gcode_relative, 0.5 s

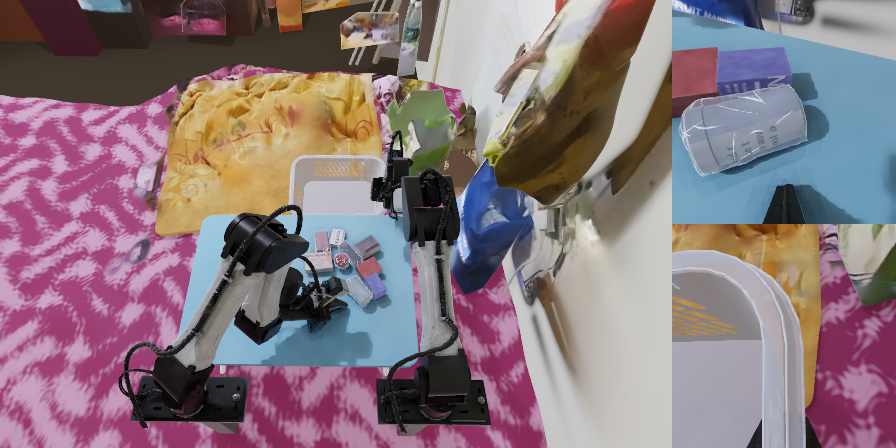R 625 -182 -14, 73 12 -67, 3 -99 -15, 15. L 232 -60 14, 24 -86 -46, -96 -29 3, 0. Camera -150 -42 952, 55 0 -83, 1 -100 1

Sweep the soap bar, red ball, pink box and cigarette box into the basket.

T1 G91 G1 X0.0 Y0.0 Z0.0 A0.0 B0.0 C0.0 S0.0
T2 G91 G1 X-0.1 Y0.0 Z0.4 A-0.3 B-0.1 C0.1 S0.0
